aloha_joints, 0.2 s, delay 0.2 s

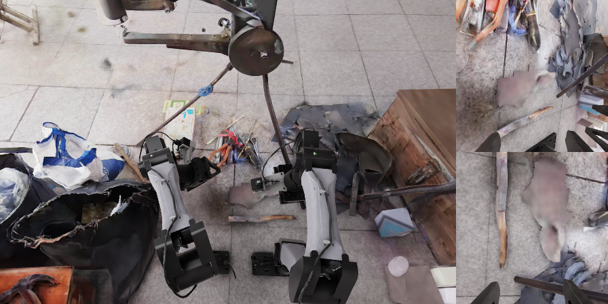R joints -5 63 62 -81 -12 -103, 183 -110 163, 14 22 -97, 97 14 17, 59. L joints 23 69 54 -70 49 7, 228 101 167, 35 -66 -66, 9 -68 73, 59. Camera -154 39 933, 52 1 -86, 3 -100 0
[0.403, 1.202, 0.946, -1.214, 0.848, 0.125, 0.64, -0.088, 1.105, 1.077, -1.407, -0.215, -1.805, 0.64]

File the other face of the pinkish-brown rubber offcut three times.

[0.413, 1.220, 0.952, -1.296, 0.859, 0.189, 0.65, -0.091, 1.096, 1.096, -1.466, -0.198, -1.827, 0.65]
